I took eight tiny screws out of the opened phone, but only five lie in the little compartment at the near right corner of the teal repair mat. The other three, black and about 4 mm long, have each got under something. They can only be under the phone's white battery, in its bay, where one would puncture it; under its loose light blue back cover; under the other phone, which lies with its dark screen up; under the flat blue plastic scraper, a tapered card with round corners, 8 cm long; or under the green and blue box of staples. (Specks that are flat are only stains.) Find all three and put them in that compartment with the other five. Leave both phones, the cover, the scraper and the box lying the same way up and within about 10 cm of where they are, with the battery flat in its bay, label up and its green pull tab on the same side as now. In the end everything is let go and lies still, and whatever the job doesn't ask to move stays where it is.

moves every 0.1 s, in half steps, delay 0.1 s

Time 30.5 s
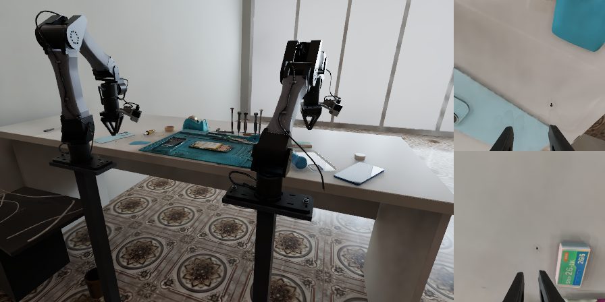C520 R589563492508599508487509401016 L389570497499600498504498400029

R480552489487498516500 L508518473525548498500
R483538490490498513500 L509512494523526499500
R483534490490498513500 L510498515521514498500
R483534490490500513500 L511486528516510498500
R483534490490500513500 L510486520512506497500
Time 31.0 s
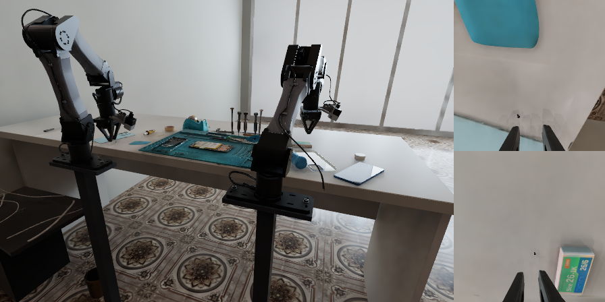C520 R588566492505600505487506401016 L389574490500600504479504402023

R486532493491500510500 L509486511508506499500
R490522496494500507500 L508486510508504499500
R495508498 L507488508506504500500
L505490507
R501494502 L504494505
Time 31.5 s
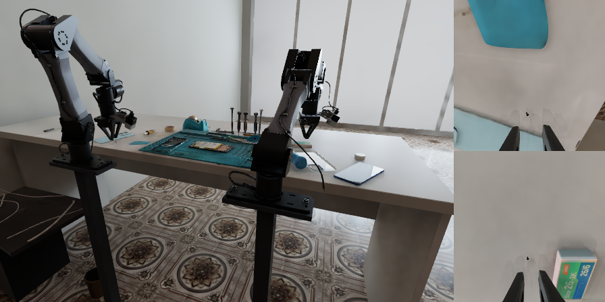C520 R587571491500600501487501401016 L389573492500600508477507403023

L502496504
L502496504
L500496504
L500496504
L500496504
L499496503
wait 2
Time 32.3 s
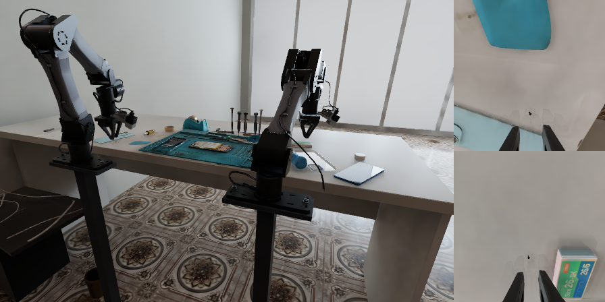C520 R587571491500600501487501401016 L390572492500600508476508403023

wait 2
R500506504 L503506501497498499500
R499512507504500498500 L504510505493500499500
R500518506 L504516505489500500500
R500524506502500499500 L503522501487500501500
R502518510 L502526495485498500500
R503518514 L503524492487498501500
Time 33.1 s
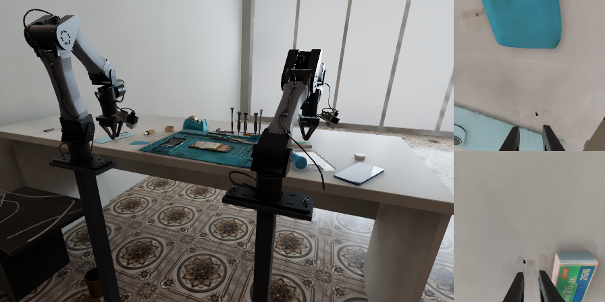C520 R586573490499600500487500401016 L390573494500600506476506403023

R503522512 L502522495487498501500
R502524510 L502520495489498500500
R502522510 L502520495489498500500
R502520510 L501520493489498500500
R502520510 L501518493491498499500
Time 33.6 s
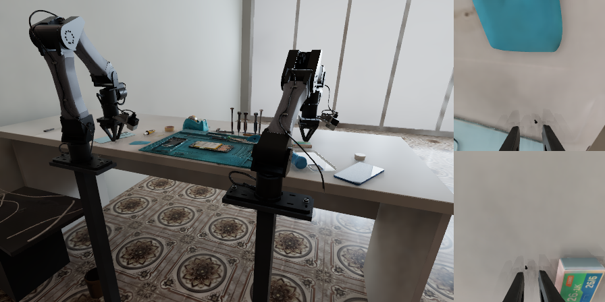C520 R586575490500600500487500401016 L390575494500600502476502403023

R501520508 L502514495491498499500
R501516508 L502512495494498500500
R501512508 L502512495494498500500
R502508510 L503512490494498500500
R502508510 L501512493494500500500
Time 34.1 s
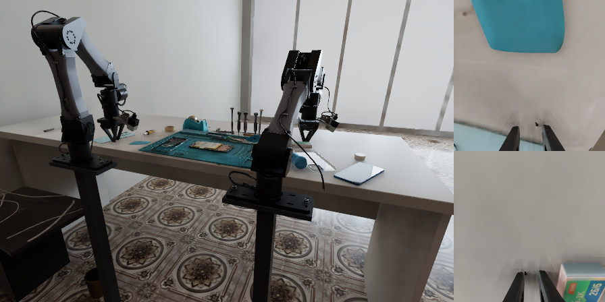C520 R586576490500600500487500401016 L390576494499600500476500403023

R502508510 L501508493
R501506508 L500506496
R500506506 L500504496
R502506504 L500504496
R502506504502500499483 L501504497499498498478
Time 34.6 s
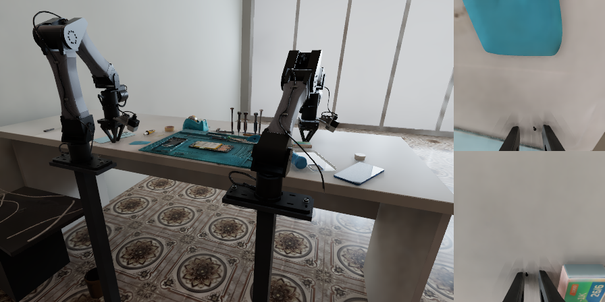C520 R586576490500600501487501401016 L390577494499600499476499403023

R502506504502500499483 L501504497497498499478
R502506506 L501504497499498498493
R502506506 L501504497
R502506506
R502506506
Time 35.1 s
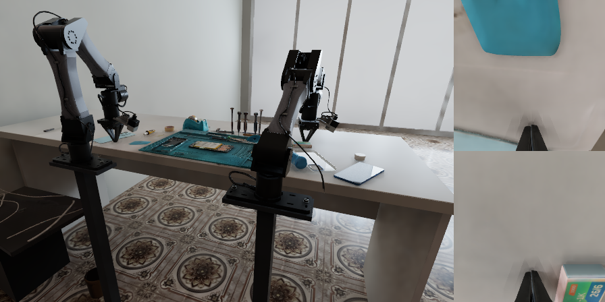C520 R586576490500600500487500401002 L390577493499600499476498403002

R502506506 L503490497
R502506506 L507478495
R502506506 L509460494
R502506506 L510442494
R502506506 L524414486
R502506506 L537394474502500499500
R502506506 L576410448500494500500
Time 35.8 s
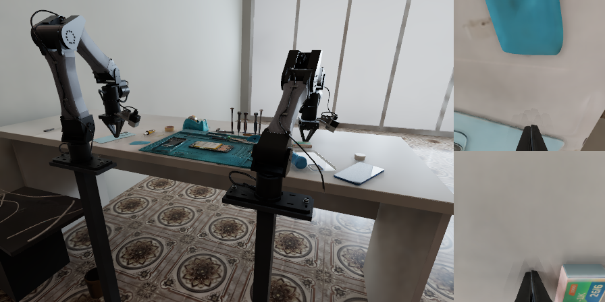C520 R586576490500600500487500401002 L393570495500600501476501403002

R502506506 L604436425496486500499
R502506506 L621464410490478502499
R502506506 L622476413490470502499
R502506506 L624478422496462502499
R502506506 L625480430498460501499
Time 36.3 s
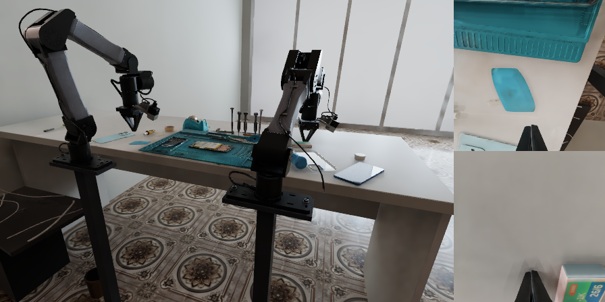C520 R586576490500600500487500401002 L418562483500600501475501403002

R502506506 L628486433496458502499
R502506506 L628486437496458502499
R502506506 L630486438498458501499
R502506506 L634484437500460500499
R502506506 L635484439500462494500
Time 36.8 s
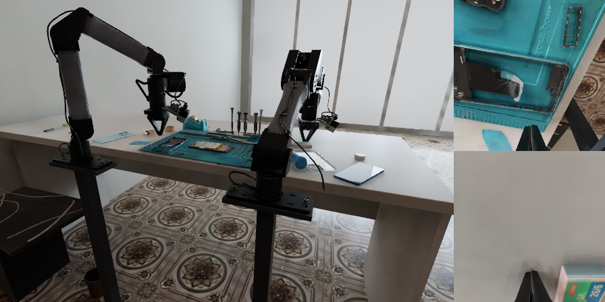C520 R586576490500600500487500401002 L447562469499600500489500401002

R502506506 L635484439498466490499
R502506506 L633484439496468484499
R502506506 L639484439496470480499
R502506506 L644486439497472476499
R502506506 L650486439496474474500
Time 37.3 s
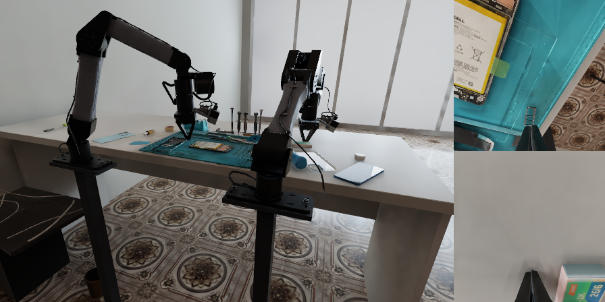C520 R586576490500600500487500401002 L474562456505600499504499400002

R502506506 L655484441497474471500
R502506506 L660484441496474469500
R502506506 L655484441496476469499
R502506506 L650484443497478471500
R502506506 L636500451498480473499
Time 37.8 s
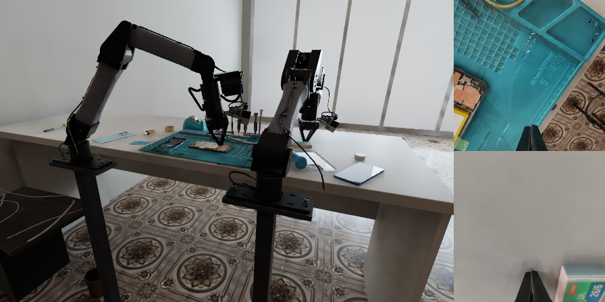C520 R586576490500600500487500401002 L503563443519598498515495401002

R502506506 L622514459499482477499
R504506505 L589532475500486485500
R502506506 L569542485502490488499
R502506506 L544524497503492490500
R502506506 L533500502504494490500
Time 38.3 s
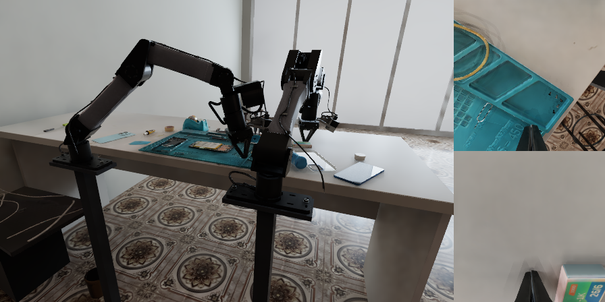C520 R586576490500600500487500401002 L520572434525597496522491403002

R502506506 L530480505505496487500
R502506506 L530476505505498487500
R502506506 L528478504505500487500
R502506506 L526480505506500489500
R502506506 L521484504507500491500
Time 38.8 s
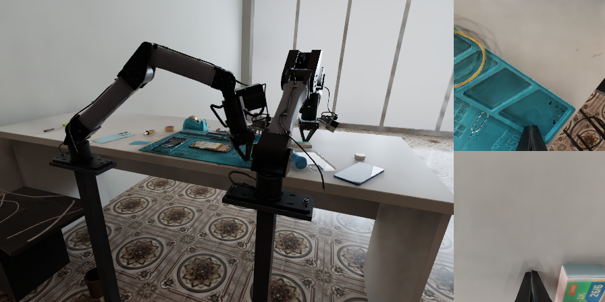C520 R586576490500600500487500401002 L522572434527596497524490403002

R502506506 L514490503504500494500
R502506506 L505498502
R502506506
R502506506 L499504503
R502506506 L498504501
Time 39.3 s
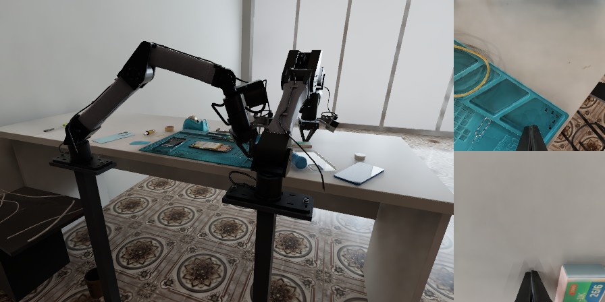C520 R586576490500600500487500401002 L525570434531595499524491403002

R502506506 L496504502
R504506505 L496504502
R502506506 L496504502
R502506506 L496504502
R502506506 L498504501
R502506506 L498504501
R502506506 L498504501
R502506506 L498504501
R502506506 L498502501
R502506506
R502506506
R502506506
R502506506 L493508494501502502500
R502506506 L490516487500502504500
R503494507 L490520485500502506500
R505480511 L489524483500504506499
R503460512506500498499 L490522485500504506499
R505442511509500496499 L491518489
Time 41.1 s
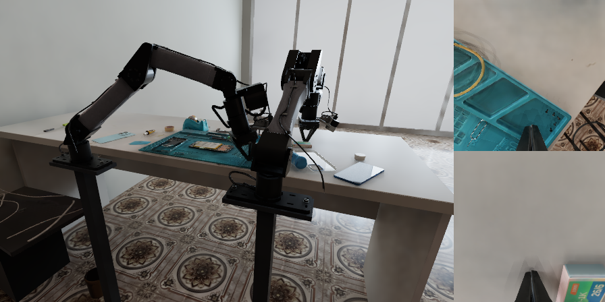C520 R587575492501600502487502401001 L524572434529596499523492403002

R497434499509500496499 L492514490
R497416497513502495499 L493510492
R477410481511494495499 L494508491501502502514
R461412468509488494499 L494508491501502502514
R443432450505480496499 L494508491501502502511
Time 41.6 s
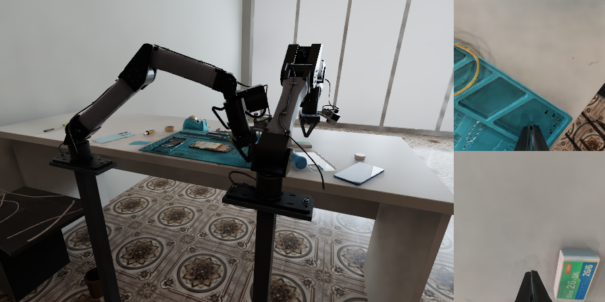C520 R586569490502600505488506401001 L524573433528596499523492403009

R431448446501474497499 L495506493
R421458439499468498499 L498488494
R420460437499466498499 L499470498
R411460424500462500499 L490452508
R403460414498458501499 L483432516501502502500
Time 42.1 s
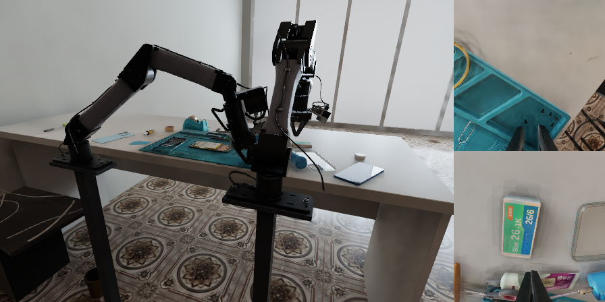C520 R570565475499600500503500400001 L523574432527596498522492403015

R397462410500458500499 L452428541499478509505
R395464411502458499499 L425422565495456513505
R394470409504460498499 L392426589491430521509
R395474407506460498499 L371430613490410523507
R394480403506460498499 L366436622490398523510
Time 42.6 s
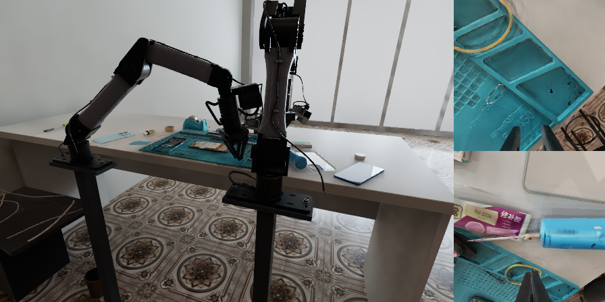C520 R548562454498600496529497404001 L513571438518598500540492409024

R393486401506462498499 L360444617491394525507
R410510416504470498499 L367458604491398525509
R429532432504480498499 L373470591491404525506
R455550458504494498499 L396488568494432517500
R472556479 L416498547496458510500
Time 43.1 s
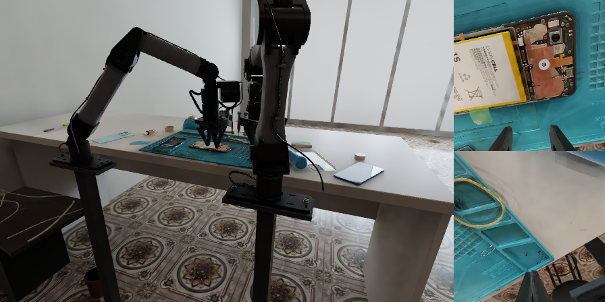C520 R528565434500600496553497415001 L491570460501600500585499448037

R486530502509506501499 L449486523499480503500
R493508514511506500499 L484470513500490494500
R497492519509504501499 L504456509502494488500
R497490510506504500499 L504454509502494488500
R497490503 L501454508501494491500
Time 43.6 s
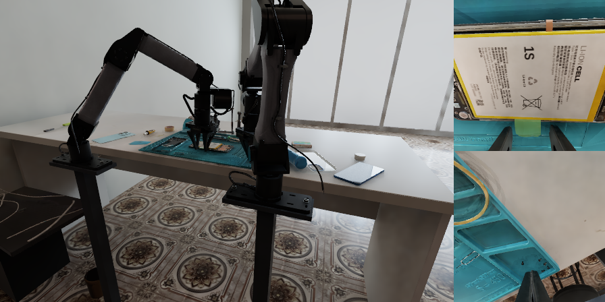C520 R525572432500600498552499415001 L482575464494600499590504457037

R498490501 L500456506501494491500
R498490501 L499462507501494493500
R501492502 L495474504
R502494499 L492490501
R502494499 L491502499
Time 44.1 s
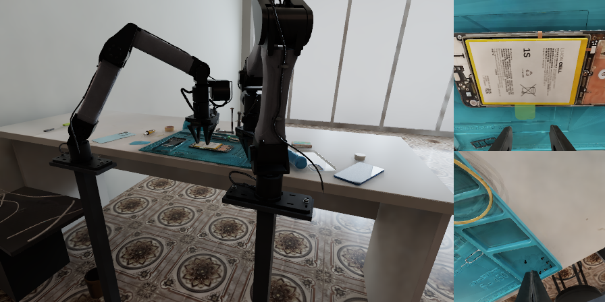C520 R525571433499600499551500414001 L484569465501600500591500460037

R502496499 L490504497
R502496499 L492504497
L495504498
L497504499
hold
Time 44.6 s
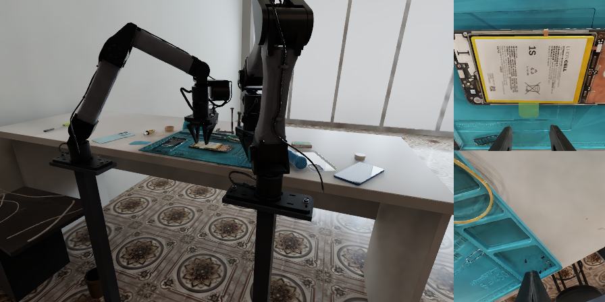C520 R525571433499600500551500414001 L482569465499600500592501460037

hold
hold
hold
hold
hold
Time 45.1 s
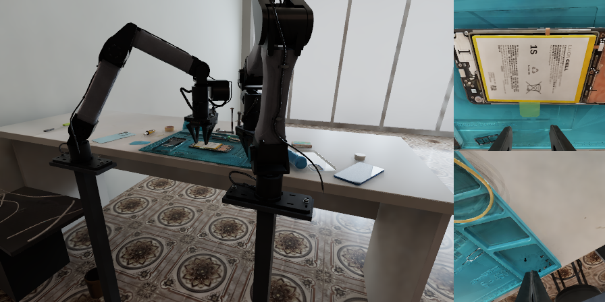C520 R525571433499600499551500414001 L482569465499600500592501460037

R500506496496498500499 L500510500
R500512489493498499499 L500516500
R499518487488498498499 L500520500
R499522487487498499499 L500526500
R499524487487498499499 L500530500
R501520491488498498499 L500534500
R500516494491498499499 L505534502
R500512496493498499499 L507536501
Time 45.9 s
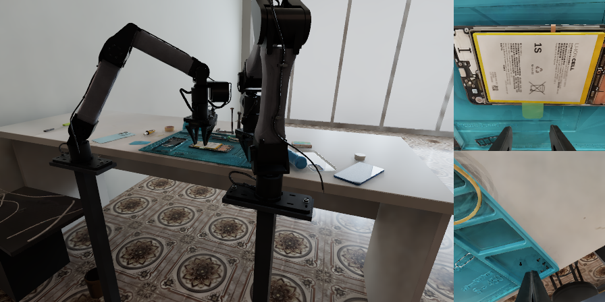C520 R525573431500600494551495414001 L481570464498600499592502460037

R500510496496498500514 L507532501
R498508496496498500514 L505530502
R500508496496498500510 L505528502
R500508496 L505528502
R499504498 L504528500
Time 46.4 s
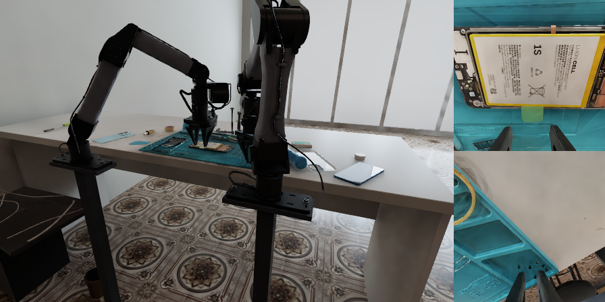C520 R525574431500600492551493414014 L482570464498600500592501460037

L504526500
L504522500
L504512500
R500490500 L504504500
R500480500
